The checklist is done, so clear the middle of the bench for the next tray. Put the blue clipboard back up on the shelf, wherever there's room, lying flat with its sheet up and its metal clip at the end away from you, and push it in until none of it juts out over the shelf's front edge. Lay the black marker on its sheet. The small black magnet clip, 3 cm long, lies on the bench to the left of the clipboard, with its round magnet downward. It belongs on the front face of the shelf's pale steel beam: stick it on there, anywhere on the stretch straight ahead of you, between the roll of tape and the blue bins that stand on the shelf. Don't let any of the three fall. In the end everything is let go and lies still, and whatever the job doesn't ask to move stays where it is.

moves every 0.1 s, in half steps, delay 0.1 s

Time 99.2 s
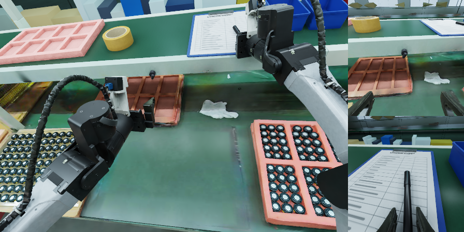C548 R545582399490527596599502510030 L463590350521519596598499479093

R506514501496502496500
R506514501496502496500
R506514501496502496500
R506510499
R506504499
R506482495502502498500
R507462489506502497500
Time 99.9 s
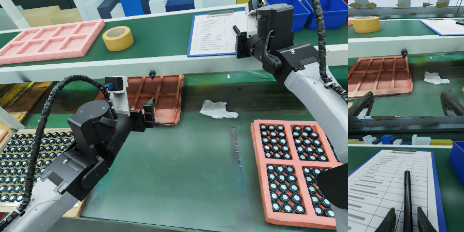C548 R545582399490527596599502510032 L463590350521519596598499479093

R507442473512502499500
R509422455516502498500
R510420428516502500500
R512416402516502500500
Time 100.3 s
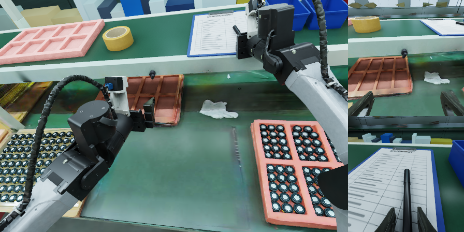C548 R546583398490529595600501510032 L463590350521519596598499479093

R511410396520502502500
R511404396525502503500
R503398397527500505500
R499396396529500505500
